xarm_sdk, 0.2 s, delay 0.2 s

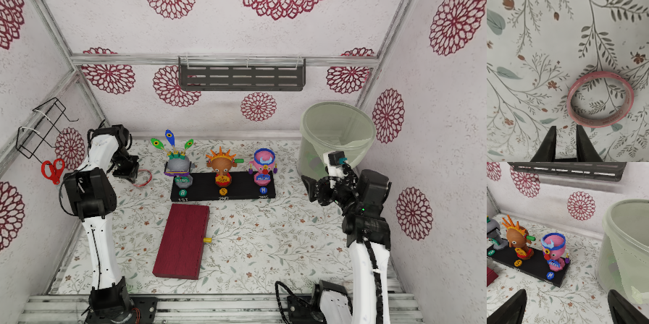R 297 -283 310, 87 37 -32, 40 -92 0, 81. L 464 384 64, 0 0 -100, 100 -10 0, 19. Camera -134 -58 887, 64 -1 -77, -1 -100 1
right.set_servo_cartesian([297.3, -283.3, 310.1, 179.3, -71.1, 24.0])
right.set_gripper_position(722)
left.set_servo_cartesian([464.5, 384.2, 63.9, -179.8, 0.2, 84.5])
left.set_gripper_position(167)

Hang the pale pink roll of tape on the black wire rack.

right.set_servo_cartesian([297.3, -283.2, 309.9, 179.4, -71.1, 24.0])
right.set_gripper_position(720)
left.set_servo_cartesian([464.3, 383.9, 66.8, -180.4, -0.1, 84.4])
left.set_gripper_position(163)
